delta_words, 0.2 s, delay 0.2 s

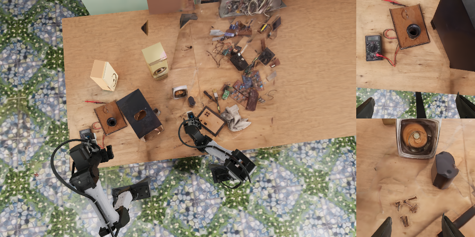R 70 1228 240, -25 56 79, 95 0 30, 55. L -372 989 42, -9 88 47, 98 -1 20, 92. Camera 1307, 0 98 19, 100 0 0

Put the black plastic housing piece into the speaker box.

R right 55 down 4 away 39 ccw 3 tipright 1 open 13 L right 0
